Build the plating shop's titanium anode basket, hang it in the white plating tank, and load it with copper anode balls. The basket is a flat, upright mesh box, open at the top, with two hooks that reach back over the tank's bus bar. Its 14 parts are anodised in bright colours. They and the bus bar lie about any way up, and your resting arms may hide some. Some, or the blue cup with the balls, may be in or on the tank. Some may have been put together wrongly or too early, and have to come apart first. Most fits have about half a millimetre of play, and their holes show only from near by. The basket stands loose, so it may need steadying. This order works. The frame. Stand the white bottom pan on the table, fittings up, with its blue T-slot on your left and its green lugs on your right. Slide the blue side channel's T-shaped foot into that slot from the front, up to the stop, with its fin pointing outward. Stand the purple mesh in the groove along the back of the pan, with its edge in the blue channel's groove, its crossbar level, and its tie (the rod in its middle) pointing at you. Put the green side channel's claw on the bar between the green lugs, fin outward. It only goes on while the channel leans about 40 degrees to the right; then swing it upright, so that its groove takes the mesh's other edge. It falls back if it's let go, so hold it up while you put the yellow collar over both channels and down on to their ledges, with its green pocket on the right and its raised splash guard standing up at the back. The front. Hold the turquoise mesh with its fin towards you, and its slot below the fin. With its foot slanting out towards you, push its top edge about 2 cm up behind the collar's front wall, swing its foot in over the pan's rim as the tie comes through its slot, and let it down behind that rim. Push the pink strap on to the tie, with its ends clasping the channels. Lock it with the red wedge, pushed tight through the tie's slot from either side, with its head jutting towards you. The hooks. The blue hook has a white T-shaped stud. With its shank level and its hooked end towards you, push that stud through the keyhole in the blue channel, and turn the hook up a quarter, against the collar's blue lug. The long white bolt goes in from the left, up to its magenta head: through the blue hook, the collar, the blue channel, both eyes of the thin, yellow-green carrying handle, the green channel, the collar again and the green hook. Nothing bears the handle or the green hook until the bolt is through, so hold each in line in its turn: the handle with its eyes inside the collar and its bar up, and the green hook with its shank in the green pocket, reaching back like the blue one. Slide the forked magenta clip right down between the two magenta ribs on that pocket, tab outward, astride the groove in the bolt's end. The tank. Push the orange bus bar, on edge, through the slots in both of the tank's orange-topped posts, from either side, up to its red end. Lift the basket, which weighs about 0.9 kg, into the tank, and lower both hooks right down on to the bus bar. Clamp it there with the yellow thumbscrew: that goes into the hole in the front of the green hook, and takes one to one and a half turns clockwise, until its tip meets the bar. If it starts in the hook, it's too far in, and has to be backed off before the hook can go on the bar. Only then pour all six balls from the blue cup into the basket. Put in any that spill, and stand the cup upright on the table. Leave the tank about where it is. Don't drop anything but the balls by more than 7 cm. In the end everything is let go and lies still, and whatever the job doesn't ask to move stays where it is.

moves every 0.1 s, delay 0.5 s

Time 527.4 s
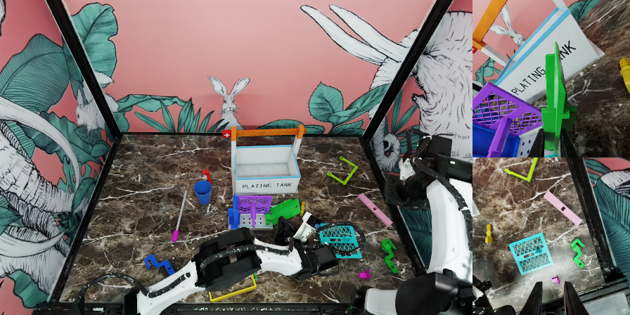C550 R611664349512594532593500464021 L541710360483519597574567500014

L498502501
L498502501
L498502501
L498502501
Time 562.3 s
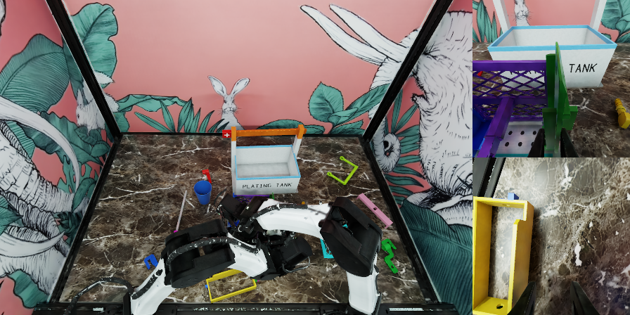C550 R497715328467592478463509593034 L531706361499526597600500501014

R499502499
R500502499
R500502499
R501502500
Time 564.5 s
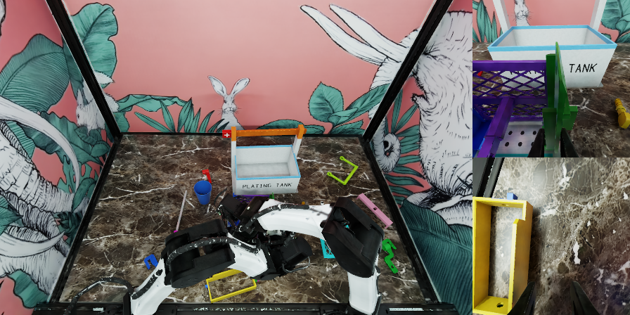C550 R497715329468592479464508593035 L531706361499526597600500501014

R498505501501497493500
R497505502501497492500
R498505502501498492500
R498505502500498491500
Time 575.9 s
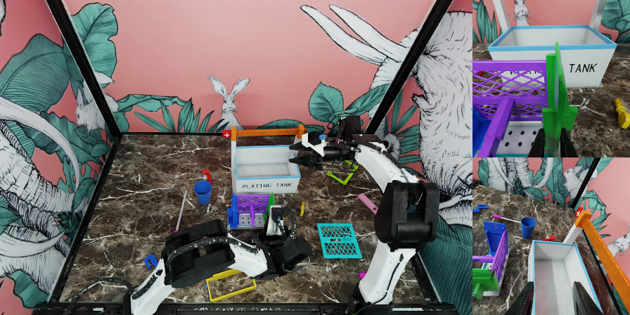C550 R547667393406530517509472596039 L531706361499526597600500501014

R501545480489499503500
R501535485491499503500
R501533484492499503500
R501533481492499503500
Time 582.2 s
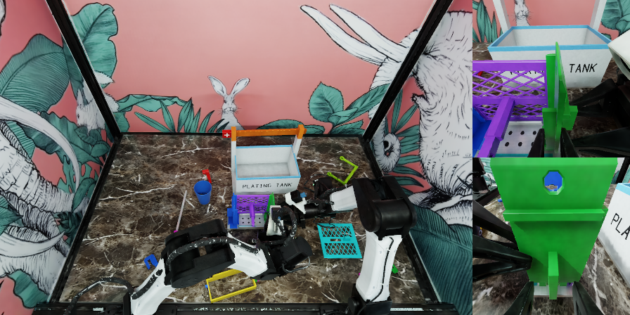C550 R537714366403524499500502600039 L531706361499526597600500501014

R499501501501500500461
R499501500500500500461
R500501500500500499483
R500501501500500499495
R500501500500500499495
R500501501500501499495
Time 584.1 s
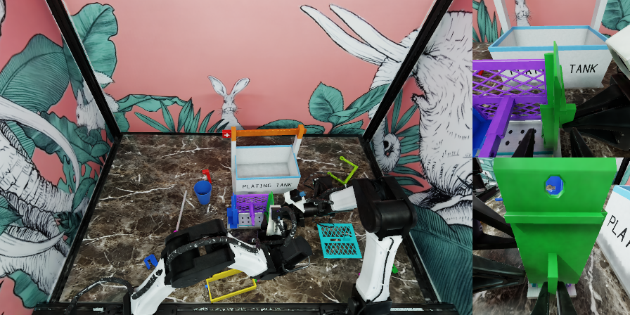C550 R536713367403525500501501600007 L530706361499525597600499501034

R501501498
R500501498
R500501498
R500501498
R500501498
R500501498
R500501498
hold
R500501498
hold
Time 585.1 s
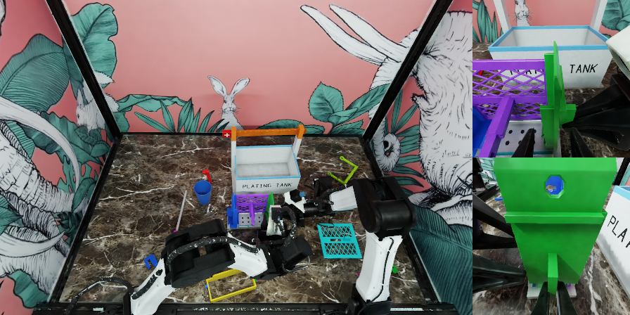C550 R536713367403525500500500600007 L530706361499525597600499501034

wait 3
L500500497
L500499495
L500499493
L500498492
L500497492
L499495492
L498494492
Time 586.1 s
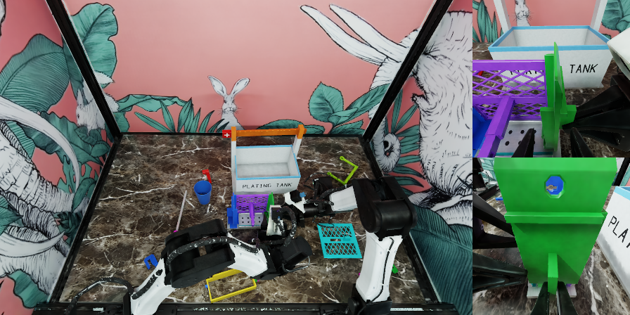C550 R536713366403525500500499600007 L530706361499525597600499501034

L498492493501499500500
L498490493
L498489493501499499500
L498488492500500500500
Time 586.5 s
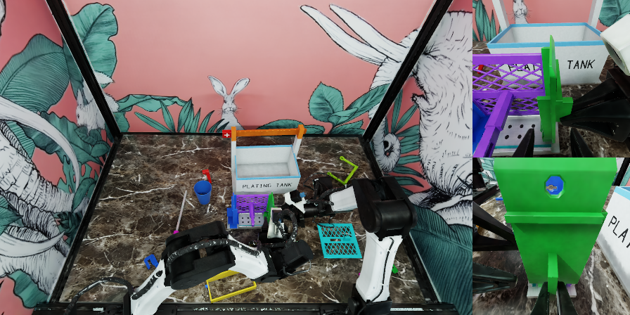C550 R536713366403525500500500600007 L531707359500526596600500500034

L497489491
L496488488498502502500
L495489486496504503500
L491490483492508506500
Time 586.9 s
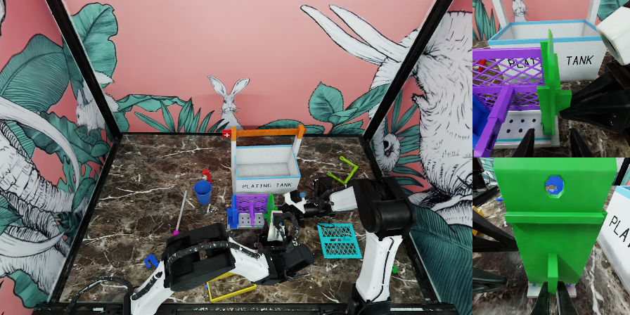C550 R536713366403524500500500600007 L531707356500527596600501499034

L488494480488513509500
L486498477485517512500
L486502476483520514500
L486505473483522515500
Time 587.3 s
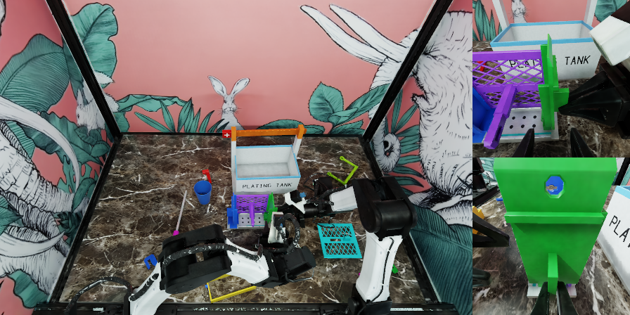C550 R536713366403524500500500600007 L531705354501528596600502498034

L486508471482523516500
L485511469483524515500
L484512467483525515500
L481514464484526514500
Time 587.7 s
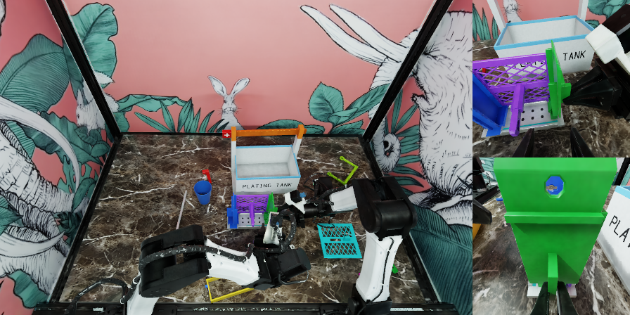C550 R536713366403524500500500600007 L528700349509537592599506487034

L481513463484526513500
L480514461484526512500
L480515460485527512500
L478516458485528511500
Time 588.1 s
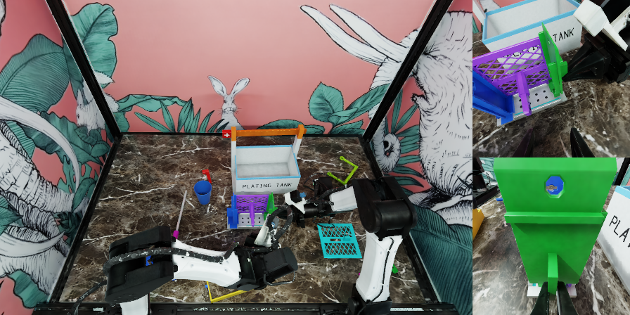C550 R536713366403524500500500600007 L523700342522552583593514467034

L477517456485528511500
L476517455485528509500
L475518454486528508500
L475519456487527507500
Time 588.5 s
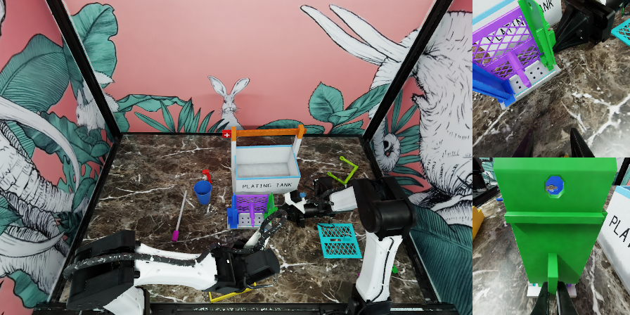C550 R536713366403524500500500600007 L516701332533565568582516445034

L478517459488525506500
L483514465489522505500
L490511474492516504500
L491510478493514504500
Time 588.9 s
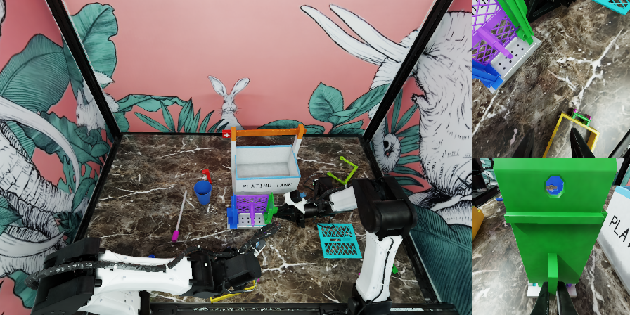C550 R536713366403524500500500600007 L509704321542576550565513425034

L491510480494512503500
L490510480494511502500
L491508482494510502500
L493508484495509501500
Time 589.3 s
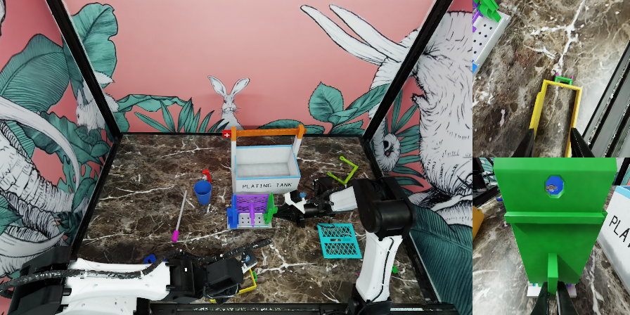C550 R536713366403524500500500600007 L502707311547582533548508412034

L494507485495509501500
L493507485495508501500
L494506486495508501500
L495506488496507501500
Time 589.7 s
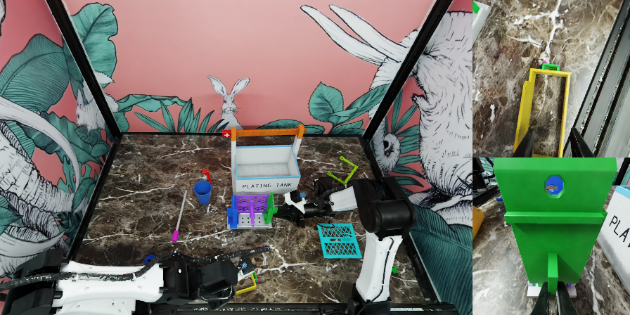C550 R536713366403524500500500600007 L499709307548584525539505408034

L496506490497506501500
L498506492497504501500
L499505493498503501500
L499504494498503501500
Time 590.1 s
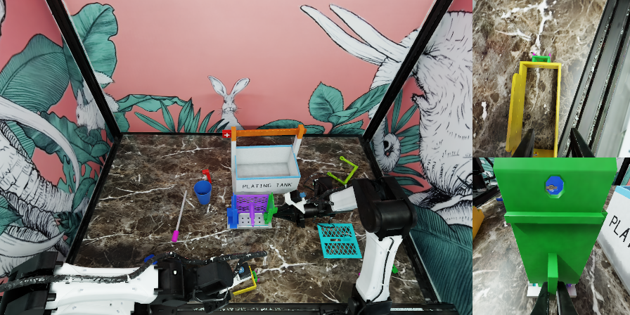C550 R536713366403524500500500600007 L498710304550585520534502406034

L499504494498503501500
L499504496498502501500
L499503497
L500502498
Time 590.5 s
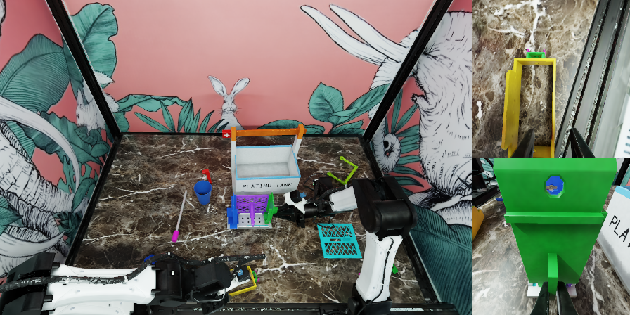C550 R536713366403524500500500600007 L497710303550585517531501405034

hold
hold
hold
hold
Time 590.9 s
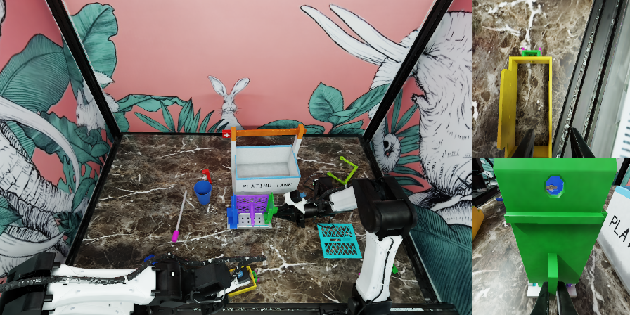C550 R536713366403524500500500600007 L497711301550585515529500404034

hold
L505510504500500500506
L509519507500500501506
L513523508
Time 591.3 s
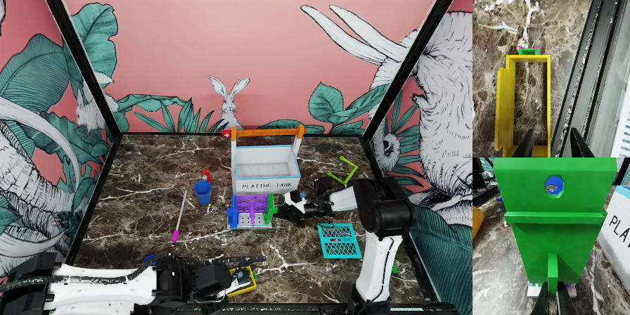C550 R536713366403524500500500600007 L497711301549586514529500404034

L515517509
L518508509502500494500
L519503508502500493500
L516503507502499494500
L512501506501499495500
L510501506501499496500
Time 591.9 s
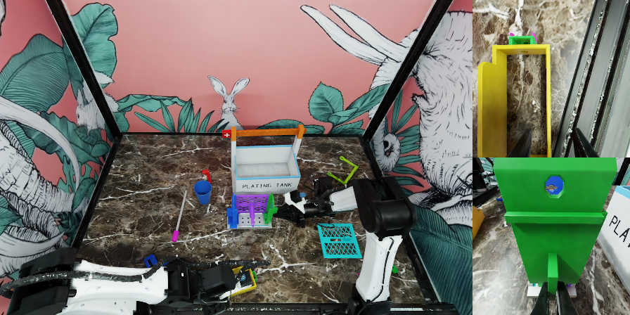C550 R536713366403524500500500600007 L496719301544589513528500404039

L510502506501499496500
L509504505501499497500
L508505505
L508502505501499497500
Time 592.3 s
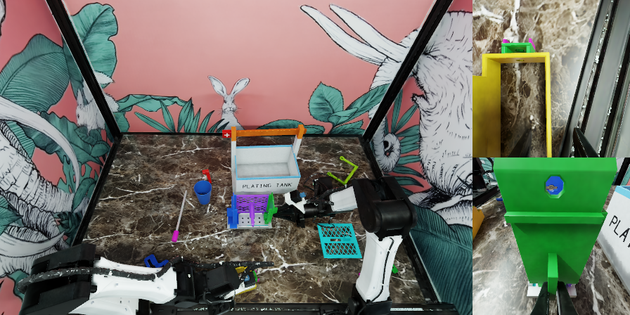C550 R536713366403524500500500600007 L500722302546588513527500404039

L507499505501499497500
L506497505501499497500
L504498504
L503498504
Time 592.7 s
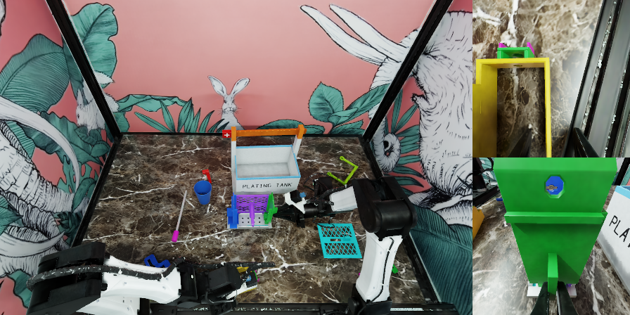C550 R536713366403524500500500600007 L501724303547587513527500404039

L503498504
L502499504
L501499502
hold
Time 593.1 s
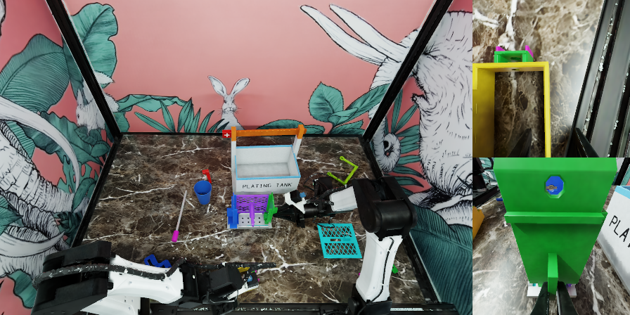C550 R536713366403524500500500600007 L502725303548587514527500404039

hold
hold
L501500500
hold
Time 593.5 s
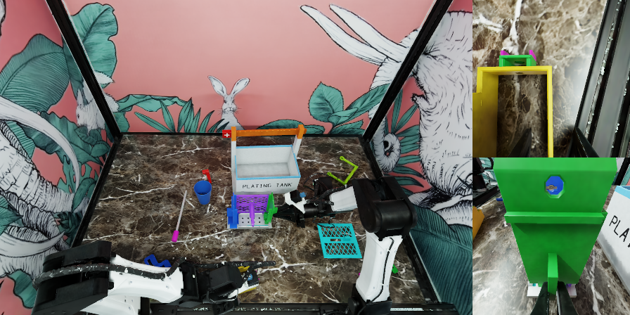C550 R536713366403524500500500600007 L503725304549586514528500404039

L501500500500500500460
L501500501500500500460
L500500501500500500484
hold
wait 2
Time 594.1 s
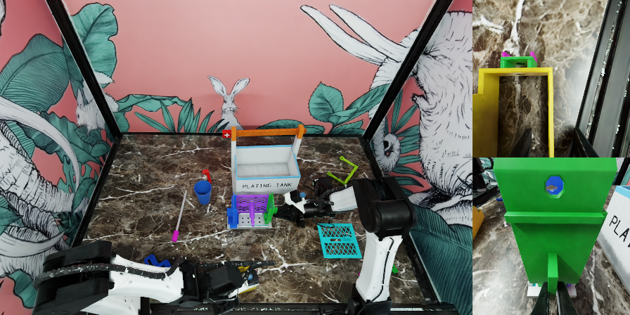C550 R536713366403524500500500600007 L503724304549586514528500404028

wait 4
L500498500
L500496500
L500494500
L500491500
L500489500
L501487500
L504485501
L505484501
L506484501
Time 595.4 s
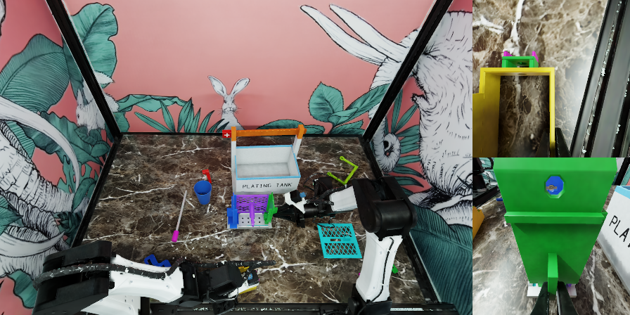C550 R536713366403524500500500600007 L503724304549586514527500404004

L505484501
L505483502
L505482502
L507477503
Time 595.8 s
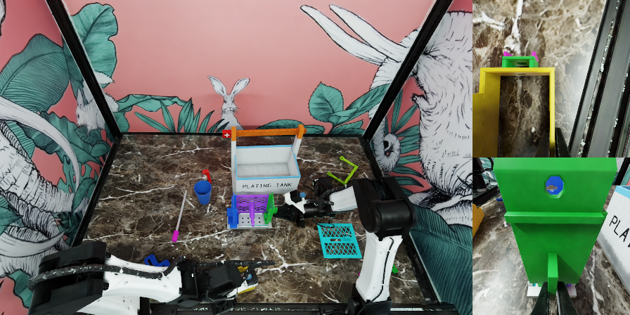C550 R536713366403524500500500600007 L502723304548587514527500404004

L508474503
L515463510500502500496
L520455516500503501496
L524447524500505502496
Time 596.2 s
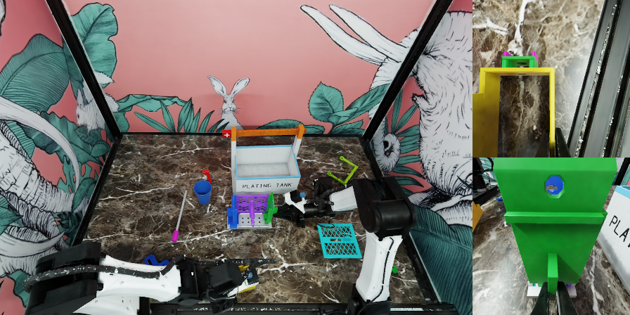C550 R536713366403524500500500600007 L502721304548587514527500404004

L523447526499507504496
L517449527498509505496
L513449527498510506496
L507449528497511505496
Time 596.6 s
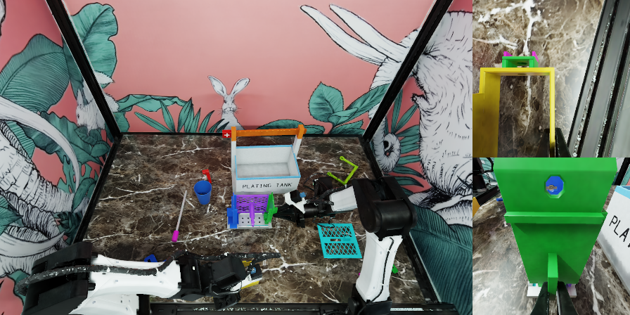C550 R536713366403524500500500600007 L506714307548586515528501404004

L504450529497512505496
L500465529497512504496
L498478528497512504496
L497489527496512503496
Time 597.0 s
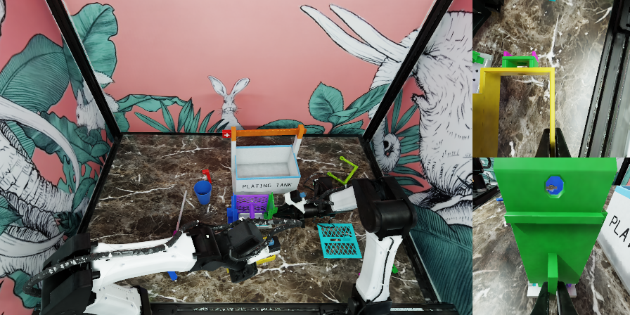C550 R536713366403524500500500600007 L516695319549586515525502403004

L498494514496510502496
L500492517497510499496
L500491521498510498496
L502489529499510496496
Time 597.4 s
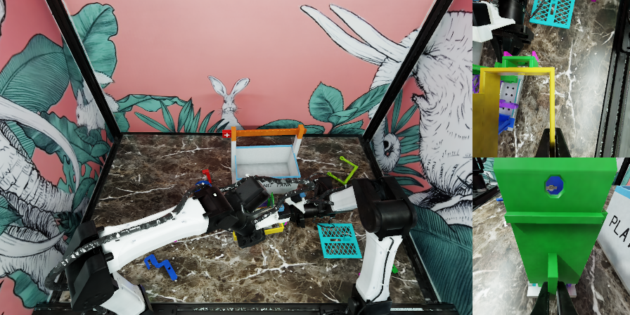C550 R536713366403524500500500600007 L520680333549586512519503402004

L501491523499507497496
L500495515499507497496
L501497510499507496496
L502498509498507496496
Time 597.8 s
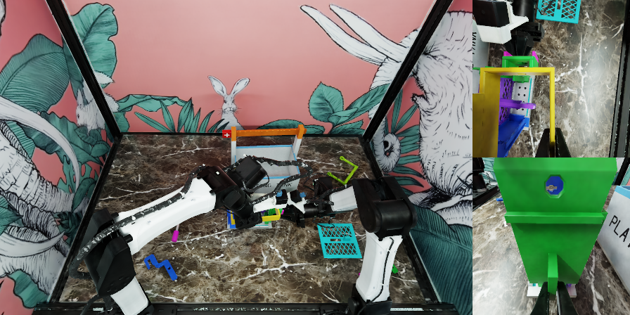C550 R536713366403524500500500600007 L519680343547588507512501401004

L501498511499505496496
L503496509499505496496
L504493503499504496496
L506494500499504496496
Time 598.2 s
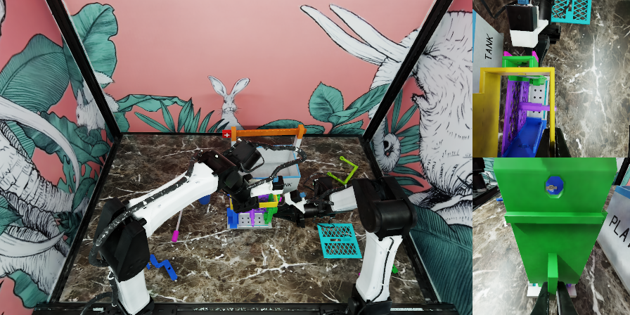C550 R536713366403524500500500600007 L518681353548587505508502400004

L506496497499503496496
L506498497499502496496
L505501497499501497496
L504505496498501497496
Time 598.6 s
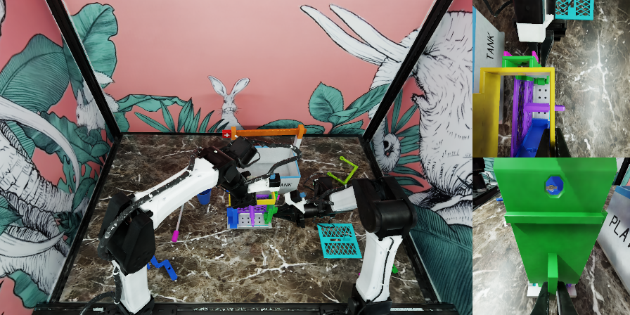C550 R536713366403524500500501600007 L517683358549587503505501400004

L503505495498501498496
L503502496498501498496
L504498496498501497496
L504497496498501497496
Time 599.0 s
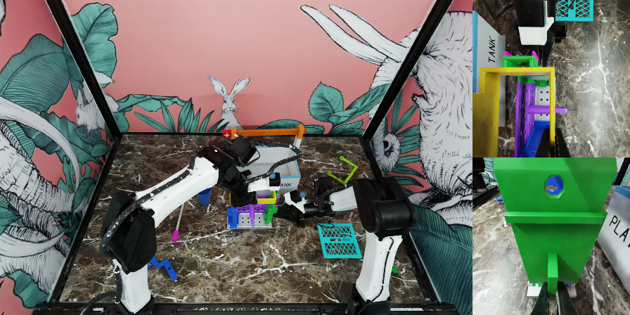C550 R536713366403524500500501600007 L517683359550587503503502400004

L503498496498501498496
L503498495498501498496
L502498496
L502499496
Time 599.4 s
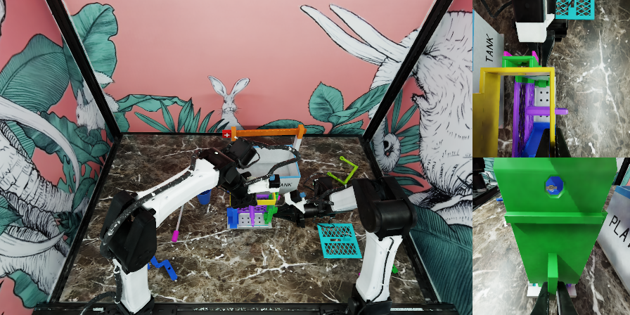C550 R536713366403524500500501600007 L518685359550587503503502400004

L501499497
L500499498
hold
hold
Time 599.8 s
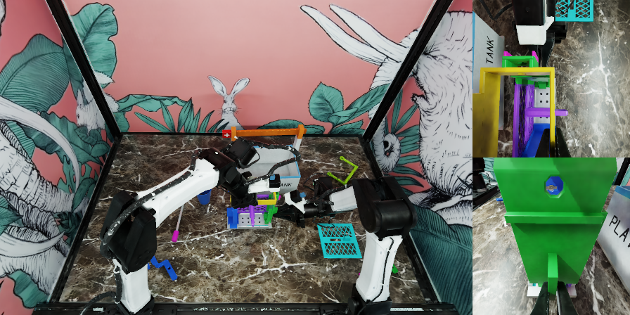C550 R536713366403524500500501600007 L518685358551586502503501400004

L501502499
L502505499
L501505500
L501502501
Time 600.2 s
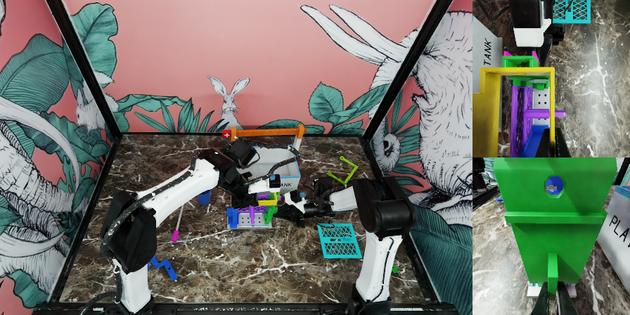C550 R536713366403524500500501600007 L518685358552585501502500400004

L502500501
L502499502
hold
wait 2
L501500500500501501496
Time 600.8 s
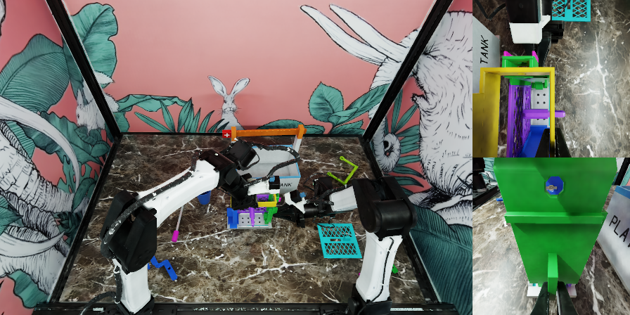C550 R536713366403524500500501600007 L518686357552586501502500400004

L502500499
L502500499
hold
hold
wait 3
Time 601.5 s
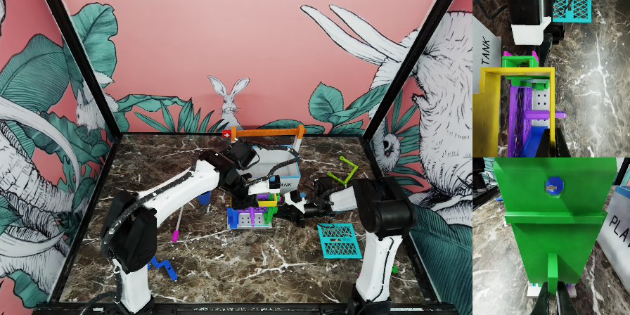C550 R536713366403524500500501600007 L519686358552585501502500400004

hold
hold
hold
hold
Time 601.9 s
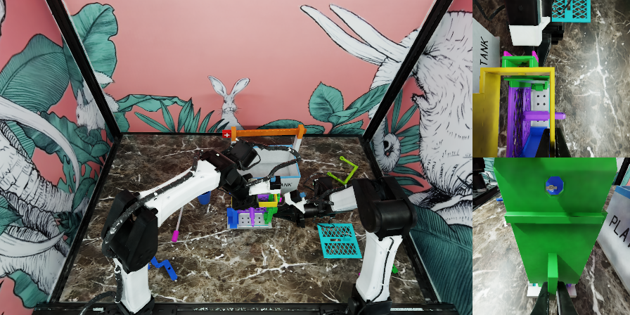C550 R536713366403524500500501600007 L519686357552586501502499400004

L500503501
L500506501
L500508501
L500510501
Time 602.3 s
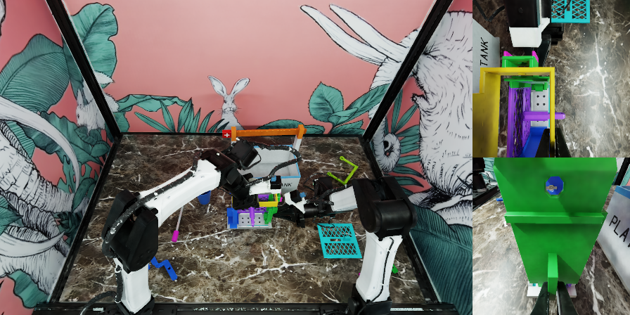C550 R536713366403524500500501600007 L519686357551586500502499400004

L500513501
L500515501
L499517500
L499516501
L499515500
L500512501
L500510501
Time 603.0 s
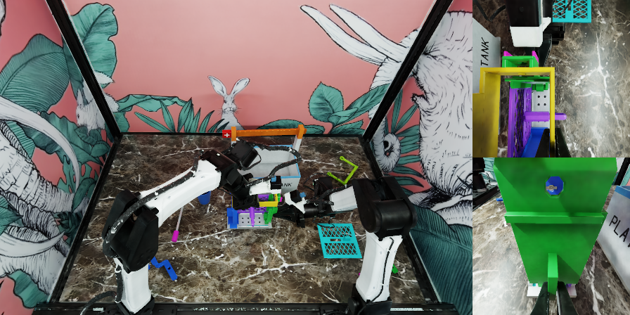C550 R536713366403524500500501600007 L519687358551586501502500400004

L500508501
L500507501
L500508501
L500506501
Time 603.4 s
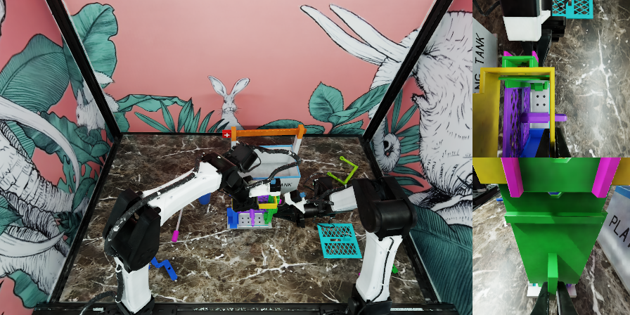C550 R536713366403524500500501600007 L519690358551586501502499400004

L500503500
L500501500
hold
hold
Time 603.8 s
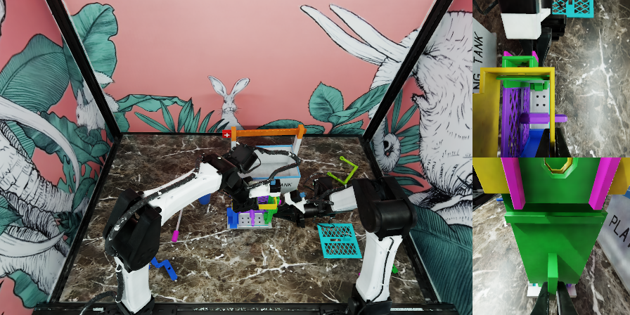C550 R536713366403524500500501600007 L519691358551586501502499400004

hold
hold
R500500500500500500535
R500500500500500500535
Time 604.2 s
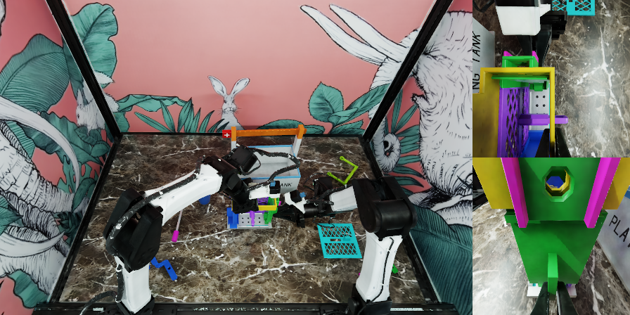C550 R536713366403524500500501600007 L519692358551586501502500400004

R500500500500499500524
hold
hold
R500498499
hold
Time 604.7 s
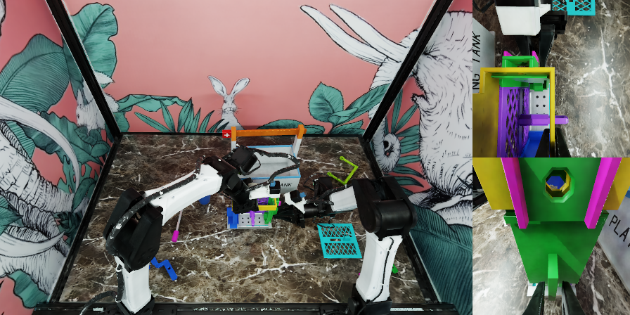C550 R536714366403525500500501600028 L519692358551586501502500400004

hold
L499500499
L499501499
L500502499
